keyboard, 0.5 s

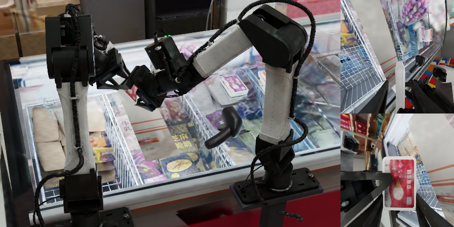R -108 813 1246, -69 56 46, 62 78 -3, 60. L -127 800 1287, 60 74 30, 78 -63 -3, 44. Camera 1351, 0 58 82, 100 0 0

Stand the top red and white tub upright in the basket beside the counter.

R> x2 L> x1
